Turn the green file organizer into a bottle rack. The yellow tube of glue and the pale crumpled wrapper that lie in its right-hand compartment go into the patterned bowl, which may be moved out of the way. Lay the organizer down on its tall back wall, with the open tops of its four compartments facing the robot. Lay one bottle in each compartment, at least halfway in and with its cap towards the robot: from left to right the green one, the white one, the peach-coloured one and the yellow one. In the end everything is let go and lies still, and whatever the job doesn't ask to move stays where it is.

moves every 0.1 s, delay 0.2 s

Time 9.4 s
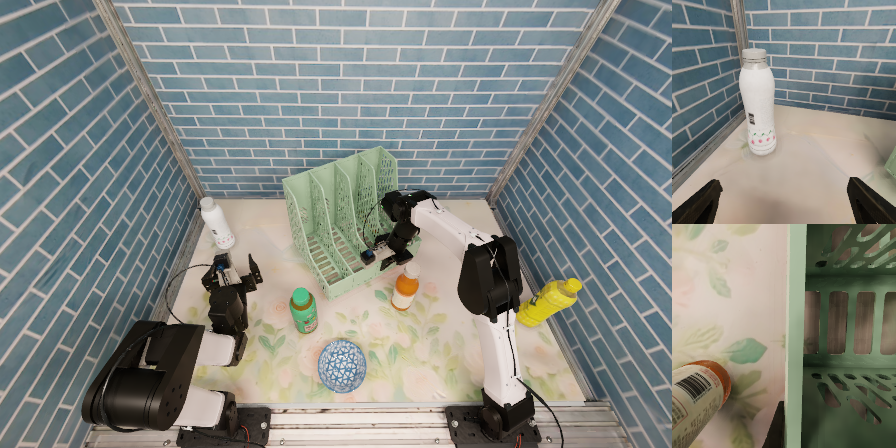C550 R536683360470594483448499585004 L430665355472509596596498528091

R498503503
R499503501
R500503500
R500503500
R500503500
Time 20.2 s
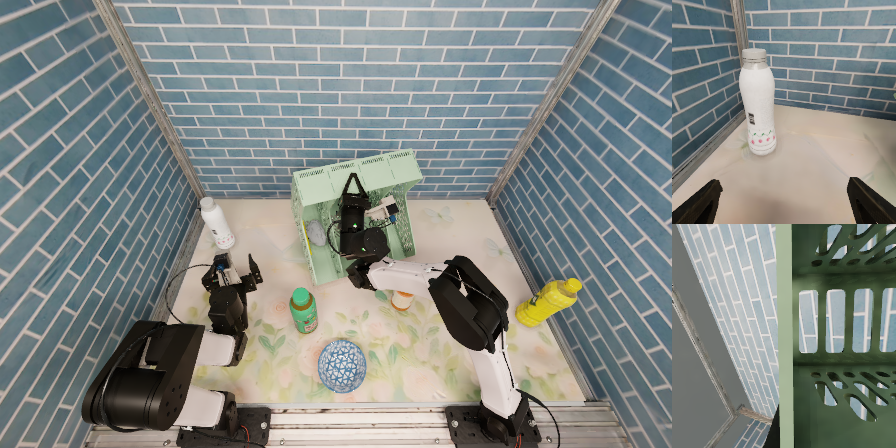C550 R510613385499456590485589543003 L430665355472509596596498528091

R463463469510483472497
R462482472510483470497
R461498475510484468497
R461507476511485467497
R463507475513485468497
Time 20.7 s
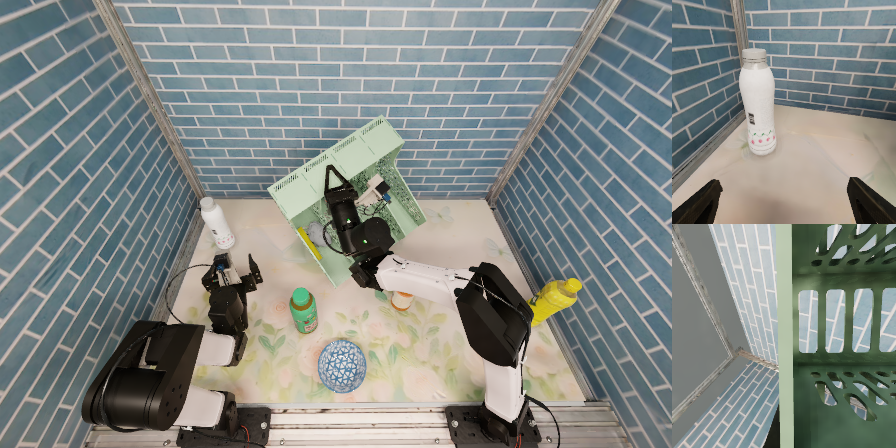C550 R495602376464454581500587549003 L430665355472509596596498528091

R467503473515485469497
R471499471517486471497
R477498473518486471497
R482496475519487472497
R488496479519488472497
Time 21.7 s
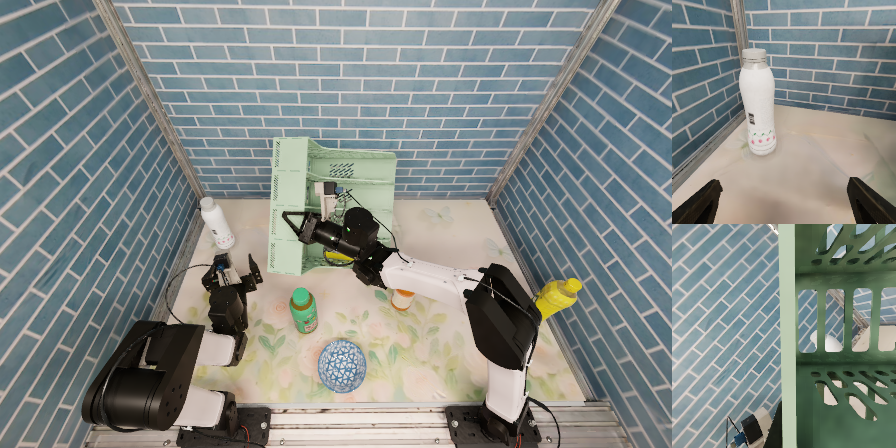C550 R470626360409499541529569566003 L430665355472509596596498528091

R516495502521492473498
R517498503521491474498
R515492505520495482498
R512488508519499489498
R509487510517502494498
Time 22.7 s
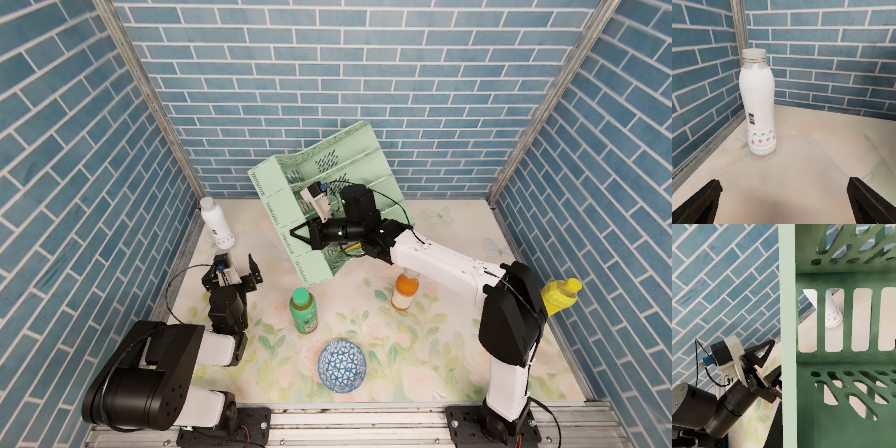C550 R474634356407532520535552578003 L430665355472509596596498528091

R504481512512505502498
R503486507508503502498
R502489502505502502498
R501491499
R500495497
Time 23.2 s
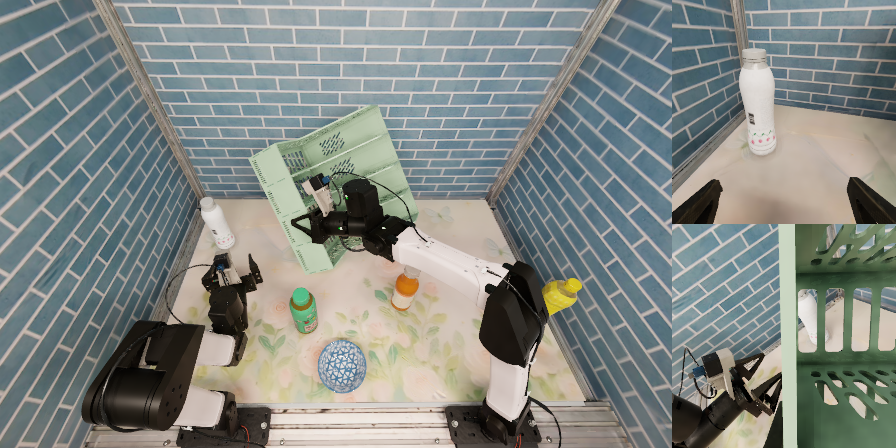C550 R475630361408528528538542582003 L430665355472509596596498528091

R500500497
R499505497
R499509498497499498498
R499509498497499498498
R500509499497499498498
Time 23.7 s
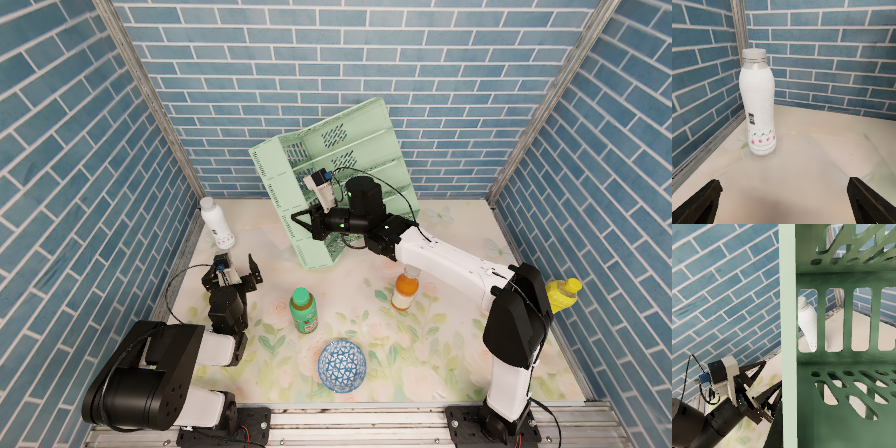C550 R476626361408525530538540583003 L430665355472509596596498528091

R500509499497499498498
R500509499497499498498
R499509498497499498498
R499508499
R499507500
R499505500
R499504500
R499503501
R499503501
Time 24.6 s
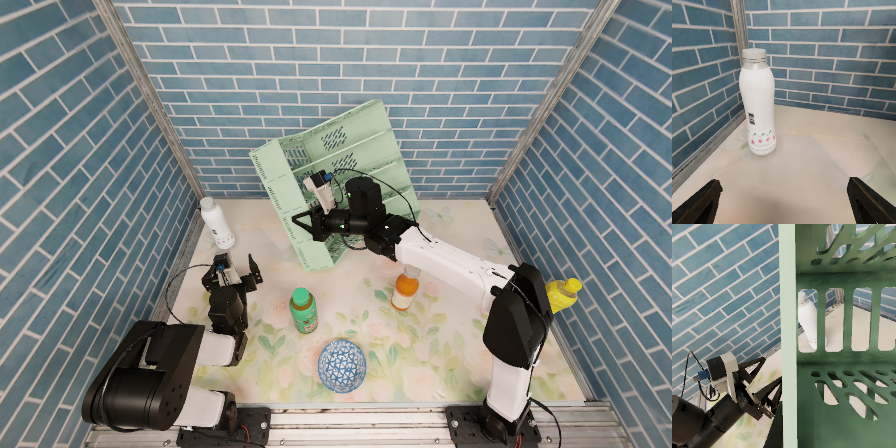C550 R476628360408527529538541583003 L430665355472509596596498528091

R499502501
R495495501497502507498
R492487501493504513498
R489481502490506519498
R488478502489507523498
R487477502488507525498
R487476503487508526498
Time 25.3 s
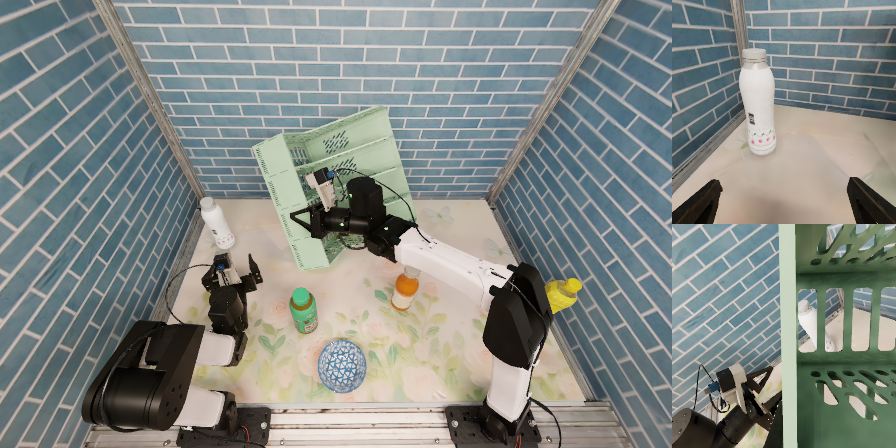C550 R474624361407518531536552577003 L430665355472509596596498528091

R490477506487509526498
R493480510487510526498
R497487514486511525498
R500492516485512524498
R505495518484513523498
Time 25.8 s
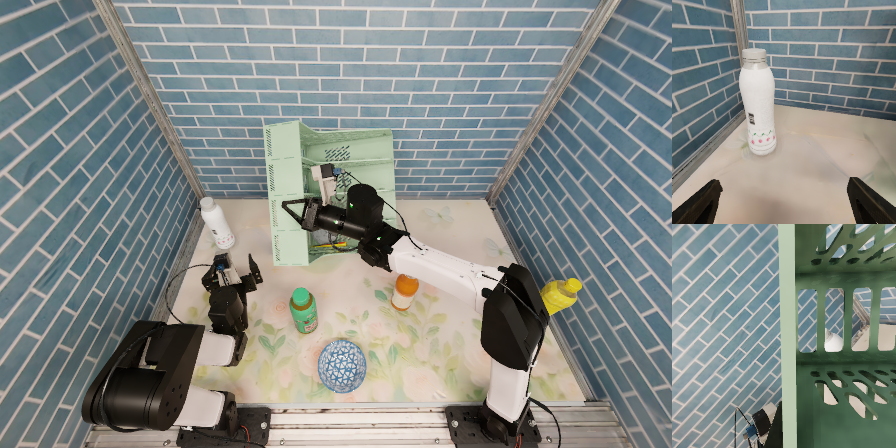C550 R471615362408498538526570567003 L430665355472509596596498528091

R509497519483514522498
R514498522483516521498
R517501525484517520498
R520505528484518519498
R522509530484519518498
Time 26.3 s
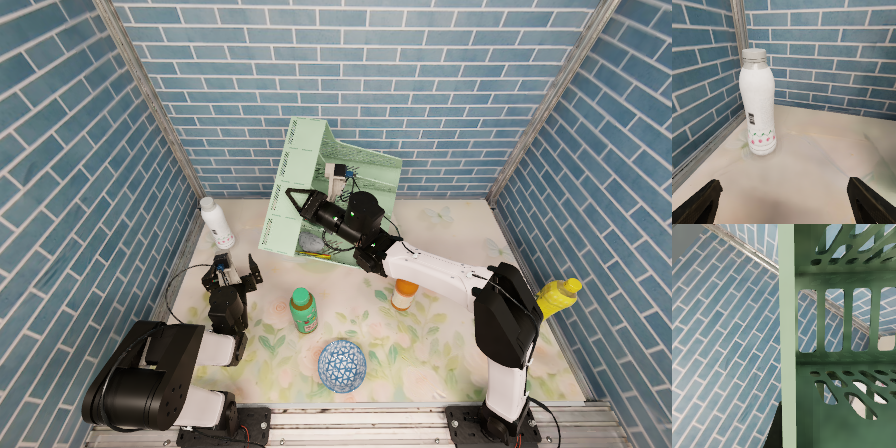C550 R475611370420484558518586548003 L430665355472509596596498528091

R524514533483519517498
R526517535483520517498
R528518538484520517498
R528517539485521517498
R531514541487522518498
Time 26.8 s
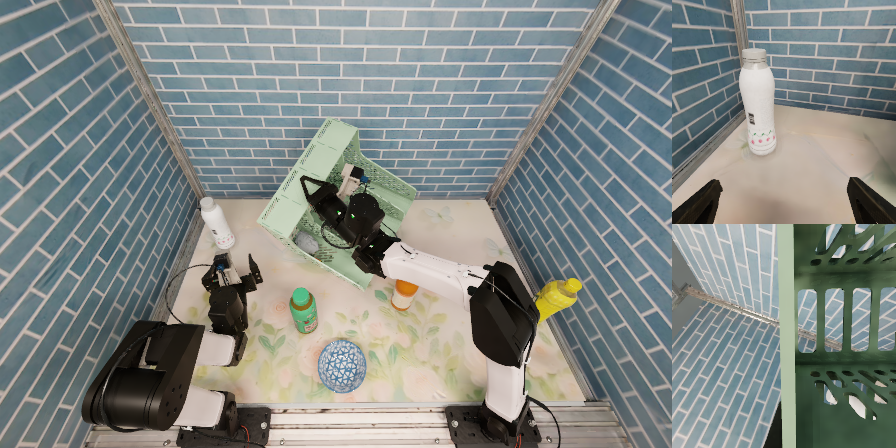C550 R483612380439482578512594531003 L430665355472509596596498528091

R532509541488522519498
R533510540489522520498
R532514539490522520498
R532520534491521520498
R531525530492520519498
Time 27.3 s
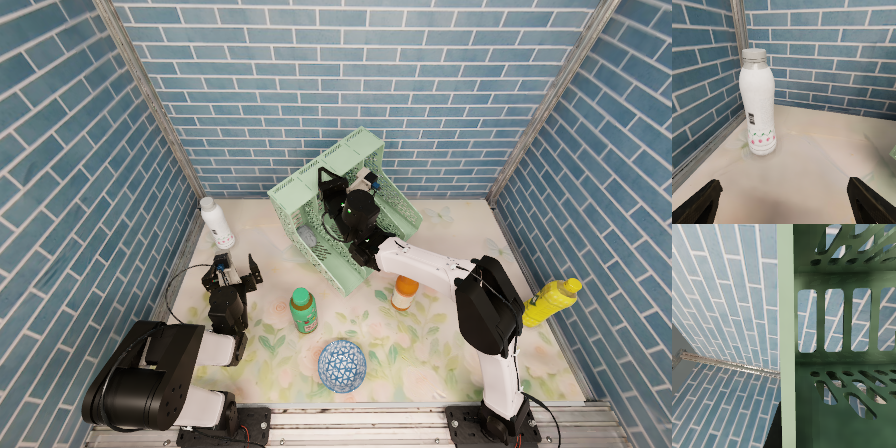C550 R495614394467482593502598519003 L430665355472509596596498528091

R529520506498513518498
R527510486504506518498
R525501469510501518498
R526489461513498517498
R524469459516497518498
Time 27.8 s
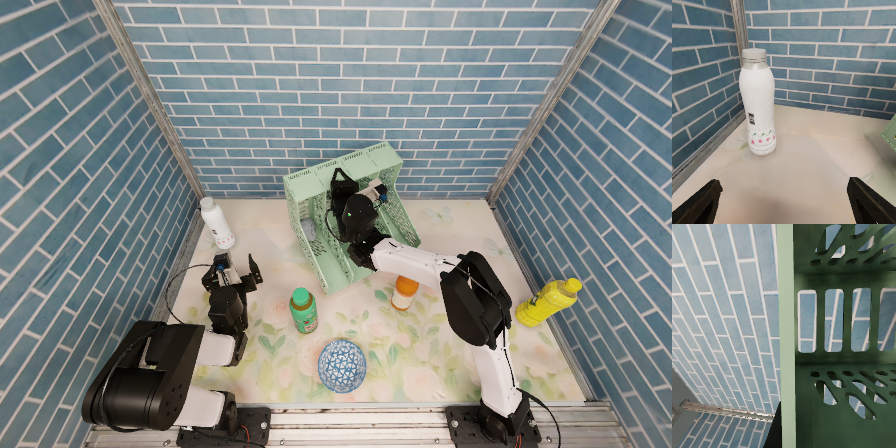C550 R505625397486482597494598517003 L430665355472509596596498528091

R520462459516496517497
R516468462515496515498
R515474464513496514498
R510480473510496511498
R506483481506496509498
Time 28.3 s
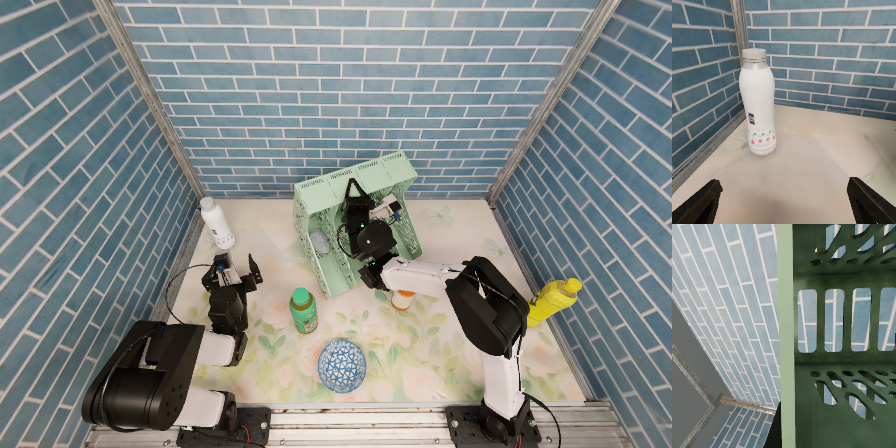C550 R513619386490465593483593533003 L430665355472509596596498528091

R502485488504495508498
R500489490502495507498
R498492491501495506498
R498493492501495505498
R497493495502498505498
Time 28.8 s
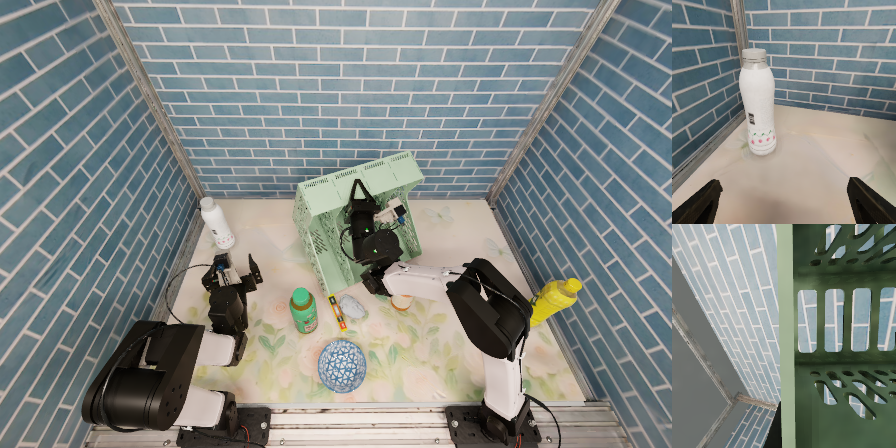C550 R515616383492460591479590538003 L430665355472509596596498528091

R498493500502502505498
R498495505503507504498
R499495509503510503498
R498499512503512502498
R496509515501512500498
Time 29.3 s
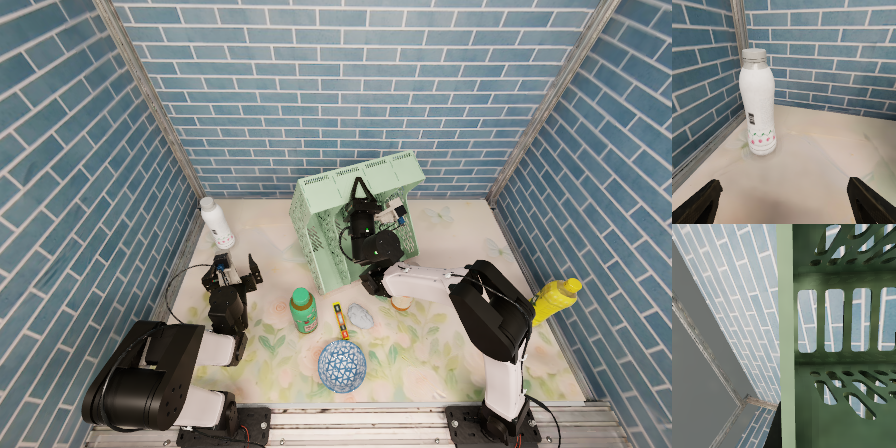C550 R516610381498456590475587543003 L430665355472509596596498528091

R493518514498509498498
R491522512497505496498
R490521510496502495498
R489518509497500496498
R488518509497499496498
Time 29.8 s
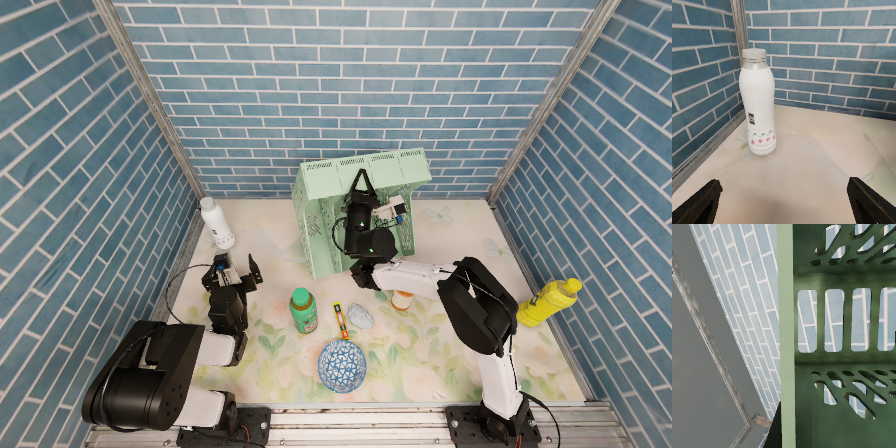C550 R518608383510453588477585548003 L430665355472509596596498528091

R487518509497499496498
R488517508497499496498
R491513506498499496498
R494506504499499497498
R497500502
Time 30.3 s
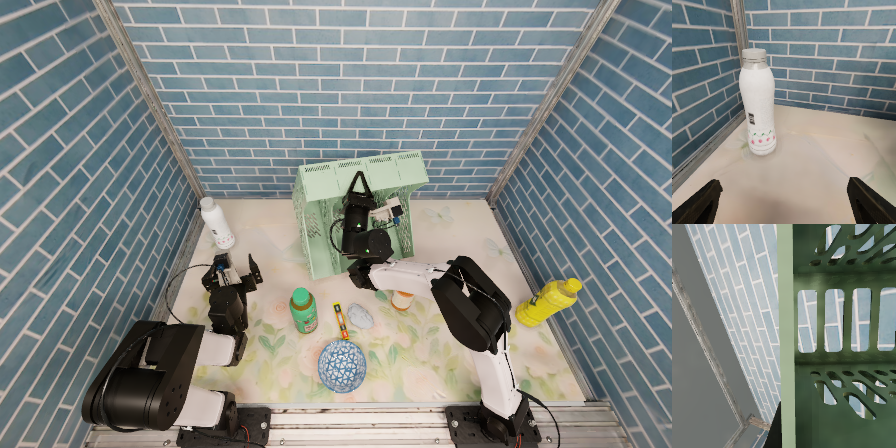C550 R516612384509454589479586546003 L430665355472509596596498528091

R498498501
R498499501
hold
hold
hold
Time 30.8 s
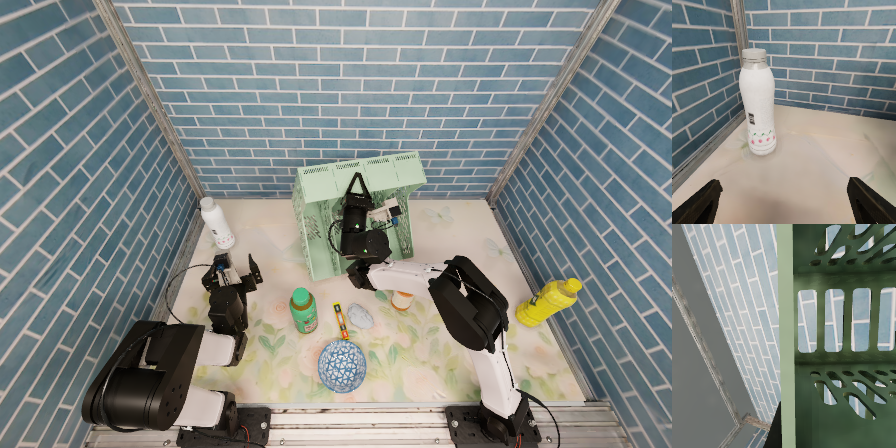C550 R515612385509455589479586546003 L430665355472509596596498528091

hold
hold
hold
hold
hold
